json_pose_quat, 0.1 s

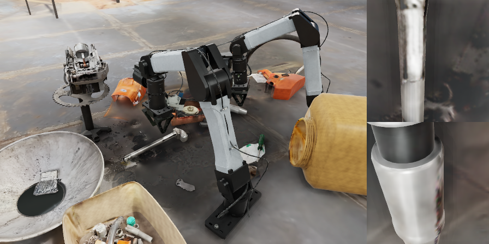R 277 -171 65, -17 -6 -98, 39 -92 -1, 62. L 371 234 95, -2 0 -100, -99 16 2, 56. Camera -230 772 681, 55 -61 -58, -74 -67 1
{"right": {"position": [0.277, -0.171, 0.065], "rotation": [0.011, 0.975, 0.201, -0.090], "gripper": 0.062}, "left": {"position": [0.371, 0.234, 0.095], "rotation": [0.007, 0.647, -0.762, -0.007], "gripper": 0.056}}

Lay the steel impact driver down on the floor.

{"right": {"position": [0.304, -0.163, 0.097], "rotation": [0.000, 0.981, 0.194, -0.006]}}
